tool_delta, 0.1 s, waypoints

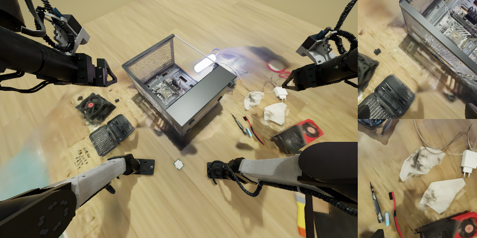R 415 301 247, 11 93 35, 97 -17 15, 58. L -254 245 227, 4 88 47, 100 -1 -7, 94. Camera 561, -2 94 35, 100 2 0

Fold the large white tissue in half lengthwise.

R504541522496502493491
